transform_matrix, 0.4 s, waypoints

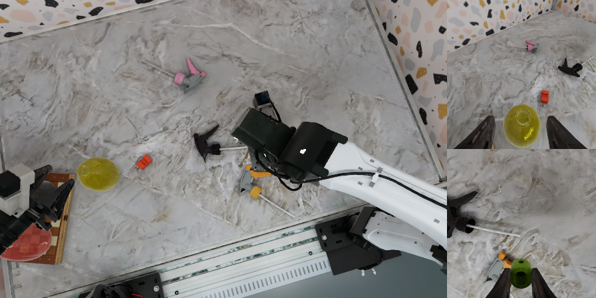R 252 -124 120, 29 0 -96, -1 -100 0, 23. L 291 311 187, 62 -64 -44, -71 -70 1, 53. Camera 155 0 764, 17 -4 -98, -27 -96 0
right matrix: 0.957 -0.011 0.290 0.252 -0.010 -1.000 -0.005 -0.124 0.291 0.001 -0.957 0.120; gripper: 0.023
left matrix: 0.320 -0.714 0.623 0.291 -0.308 -0.700 -0.644 0.311 0.896 0.014 -0.444 0.187; gripper: 0.053

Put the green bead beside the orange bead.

right matrix: 0.941 0.048 0.334 0.298 0.046 -0.999 0.013 0.037 0.334 0.003 -0.943 0.090; gripper: 0.016
left matrix: 0.320 -0.714 0.623 0.291 -0.309 -0.700 -0.643 0.311 0.895 0.014 -0.445 0.187
